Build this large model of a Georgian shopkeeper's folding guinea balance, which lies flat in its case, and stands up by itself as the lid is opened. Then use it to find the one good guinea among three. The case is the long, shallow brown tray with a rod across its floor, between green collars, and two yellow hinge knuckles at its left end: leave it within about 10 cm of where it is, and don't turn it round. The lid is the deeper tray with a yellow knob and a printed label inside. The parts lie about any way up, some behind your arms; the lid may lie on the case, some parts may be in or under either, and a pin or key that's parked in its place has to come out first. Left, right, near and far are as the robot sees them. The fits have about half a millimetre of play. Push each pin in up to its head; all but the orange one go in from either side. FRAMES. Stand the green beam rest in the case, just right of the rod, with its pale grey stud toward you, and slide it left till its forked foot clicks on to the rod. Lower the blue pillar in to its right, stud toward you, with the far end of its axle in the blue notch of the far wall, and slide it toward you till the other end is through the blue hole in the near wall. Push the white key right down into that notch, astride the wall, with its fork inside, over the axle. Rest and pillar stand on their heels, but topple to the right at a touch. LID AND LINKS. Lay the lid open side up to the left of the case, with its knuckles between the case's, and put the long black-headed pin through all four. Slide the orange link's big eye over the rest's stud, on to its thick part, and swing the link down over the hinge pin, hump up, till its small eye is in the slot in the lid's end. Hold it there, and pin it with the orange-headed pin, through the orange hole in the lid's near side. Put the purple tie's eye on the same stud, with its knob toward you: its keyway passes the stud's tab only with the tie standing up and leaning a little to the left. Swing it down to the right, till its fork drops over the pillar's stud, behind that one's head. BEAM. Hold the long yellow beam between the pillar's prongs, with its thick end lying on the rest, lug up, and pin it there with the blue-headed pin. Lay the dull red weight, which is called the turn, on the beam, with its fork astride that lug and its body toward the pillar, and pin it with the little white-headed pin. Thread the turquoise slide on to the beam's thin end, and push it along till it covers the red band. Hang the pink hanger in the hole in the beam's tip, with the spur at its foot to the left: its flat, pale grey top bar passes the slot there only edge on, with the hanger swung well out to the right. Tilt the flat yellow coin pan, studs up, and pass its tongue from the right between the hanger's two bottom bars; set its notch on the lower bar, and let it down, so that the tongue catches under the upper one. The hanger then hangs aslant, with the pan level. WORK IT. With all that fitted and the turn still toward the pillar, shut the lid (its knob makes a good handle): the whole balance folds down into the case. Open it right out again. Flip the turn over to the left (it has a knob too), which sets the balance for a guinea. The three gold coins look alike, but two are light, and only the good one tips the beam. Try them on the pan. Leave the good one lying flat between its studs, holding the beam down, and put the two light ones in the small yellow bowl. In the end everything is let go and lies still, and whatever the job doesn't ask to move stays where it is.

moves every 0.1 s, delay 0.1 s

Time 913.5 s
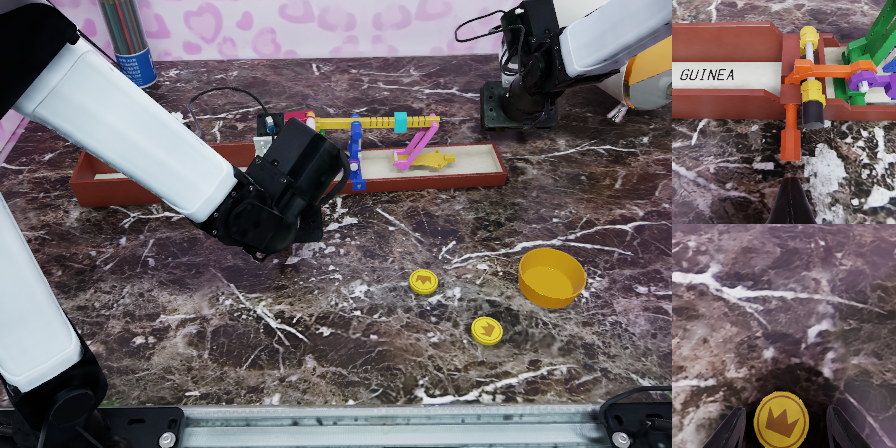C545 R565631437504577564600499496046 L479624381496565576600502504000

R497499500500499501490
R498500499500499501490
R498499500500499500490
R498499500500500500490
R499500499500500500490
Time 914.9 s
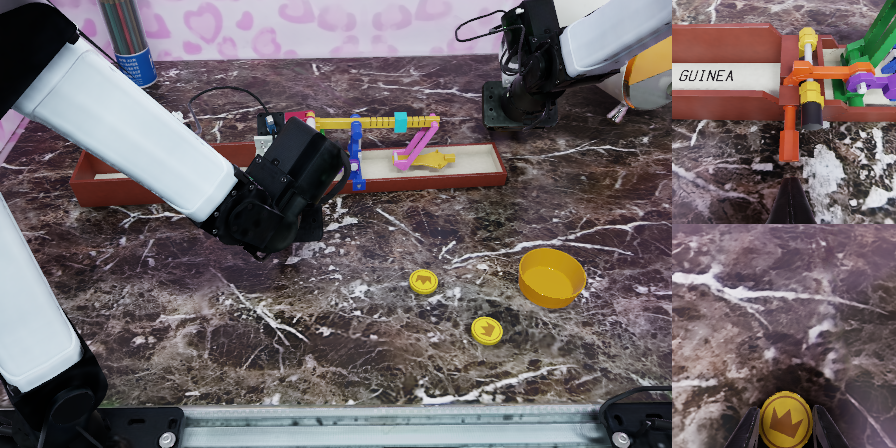C545 R564631437503577564600499496032 L480623382497565576600502503000

L509498498
L505501499
L502503500499498502500
L497506504499498503500
L494509507498498504500
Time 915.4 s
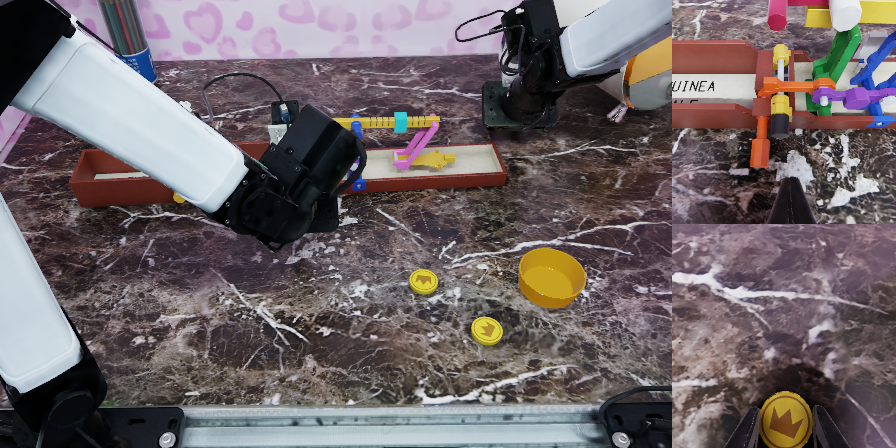C545 R564631437503577564600499496032 L485620382500564577600499501000

L493510509498498504500
L493508511498498503500
L494508511499499503500
L496508511
L497508511
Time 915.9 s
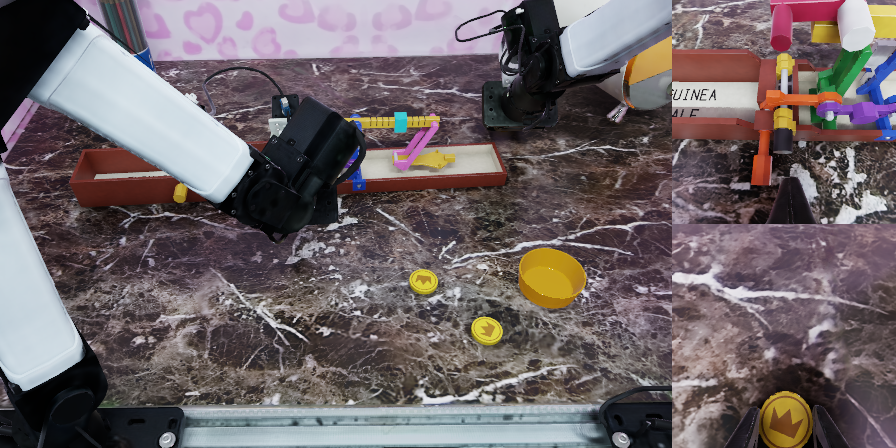C545 R564631437503577564600499496032 L484621386497564577600501503000

L498507511
L498506510
L499506508
L498507506
L498507505
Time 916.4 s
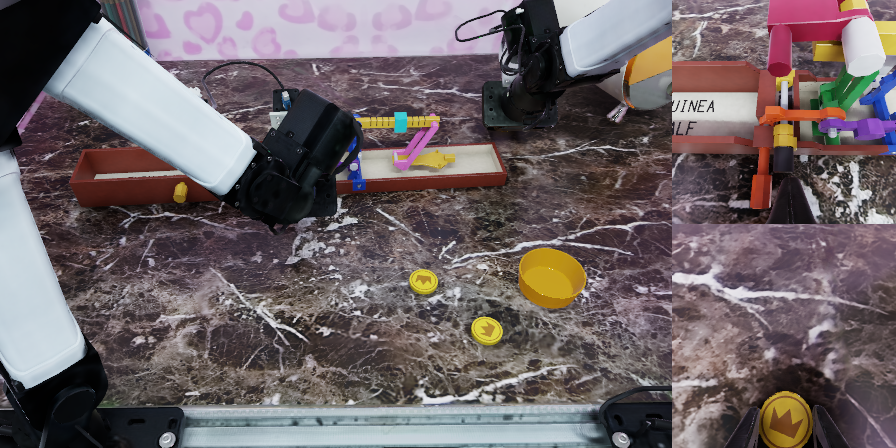C545 R564631437503577564600499496032 L484620389497564577600501502000

L498508505
L498508505
L498507504
L498507503
L498507503
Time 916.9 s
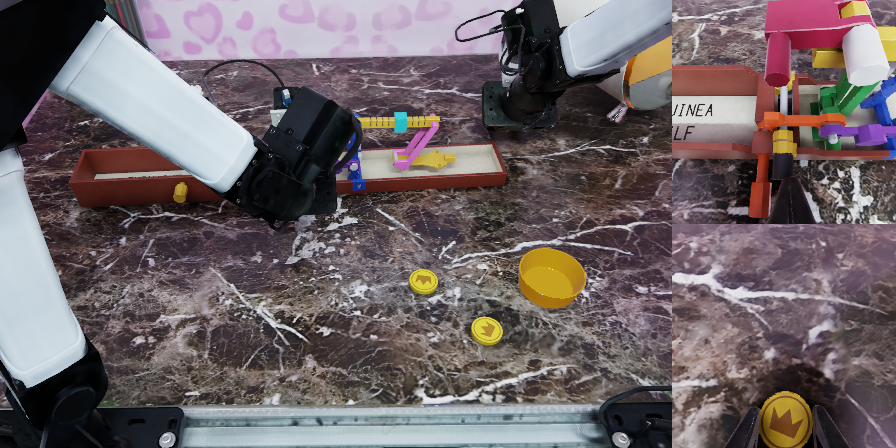C545 R564631437503577564600499496032 L484620390497564577600502502000

L498507503
L499507497
L500506491
L500505487
L499505484
L497505482
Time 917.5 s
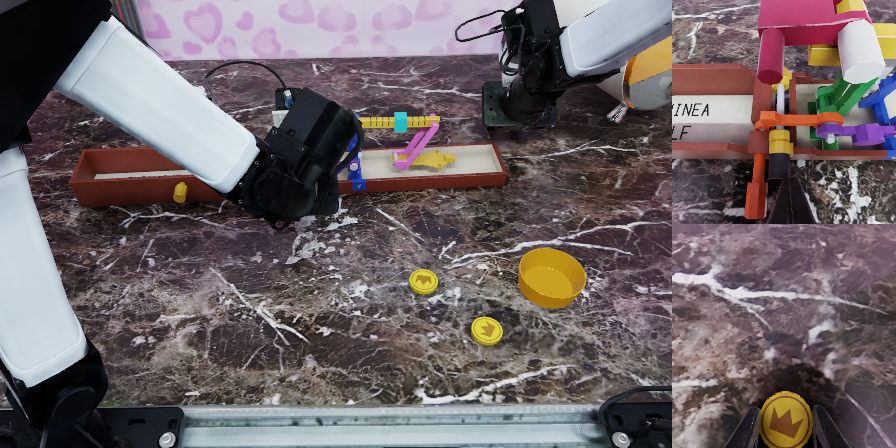C545 R564631437503577564600499496032 L485621389498564577600501501000

L494504482
L492502484
L491501485
L491501485
L491502484500497502500
